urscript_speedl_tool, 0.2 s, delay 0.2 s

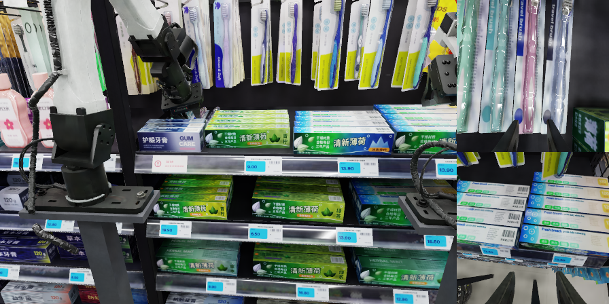R 357 153 543, 1 65 76, 100 1 -2, 42. L -106 253 820, 21 85 49, 98 -22 -4, 29. Camera 281, -2 40 92, 100 5 0

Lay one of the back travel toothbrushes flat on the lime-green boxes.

speedl(in_tool([0.000, 0.000, 0.000, 0.00, 0.00, 0.00]), a=5) # right
rq_move(142) # right
speedl(in_tool([0.000, 0.000, 0.000, 0.04, -0.02, 0.01]), a=5) # left
rq_move(176) # left
